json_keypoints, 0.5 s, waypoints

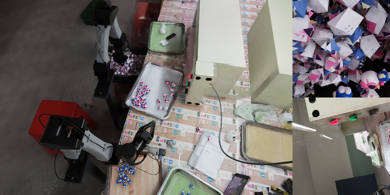R 326 -69 186, 42 91 -1, -18 7 -98, 44. L 26 488 -114, 0 0 -100, 87 -50 0, 25. Camera 355 -402 974, -8 51 -86, 99 16 0
{"right": {"points": [276.5, -178.6, 187.3, 332.0, -71.7, 217.4, 320.6, -67.2, 154.7]}, "left": {"points": [26.2, 489.0, 6.1, 45.7, 477.2, -113.8, 6.4, 499.7, -113.9]}}

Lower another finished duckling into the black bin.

{"right": {"points": [276.4, -178.5, 187.2, 331.9, -71.6, 217.5, 320.4, -67.0, 154.7]}, "left": {"points": [26.0, 482.0, -9.4, 42.5, 470.7, -129.3, 8.9, 490.4, -129.5]}}
